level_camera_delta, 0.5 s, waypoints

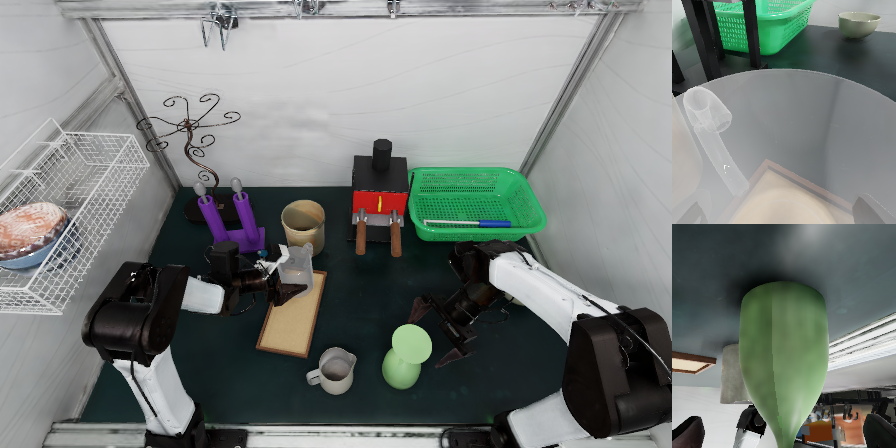R 180 683 258, -57 76 -32, 49 1 -87, 94. L -105 714 444, 91 25 32, 33 1 -94, 83. Camera 792, -1 76 65, 100 1 0

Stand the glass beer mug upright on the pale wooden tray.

R500500500500500500500 L499523501499499501458
